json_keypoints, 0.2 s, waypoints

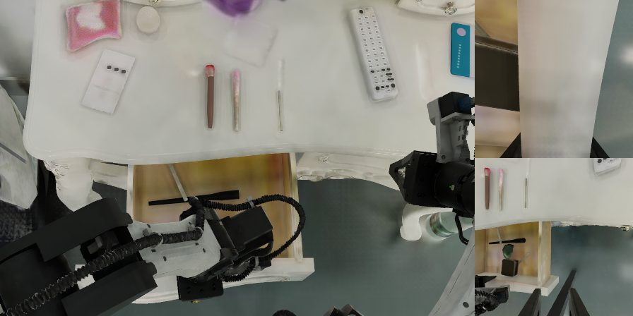R 237 -321 177, 47 25 -85, 0 -96 -28, 24. L 130 -35 -51, -2 3 -100, -99 -12 2, 45. Camera -4 4 895, 34 -12 -93, -3 -99 11
{"right": {"points": [180.8, -351.1, 279.0, 236.8, -300.4, 183.2, 236.8, -342.5, 171.0]}, "left": {"points": [132.4, -37.9, 69.0, 97.4, -38.7, -50.4, 162.3, -31.0, -51.6]}}

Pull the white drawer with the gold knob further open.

{"right": {"points": [180.8, -351.4, 279.0, 236.8, -300.2, 183.4, 236.8, -342.8, 170.9]}, "left": {"points": [122.9, -39.2, 75.0, 74.1, -45.8, -43.6, 164.6, -35.2, -46.4]}}
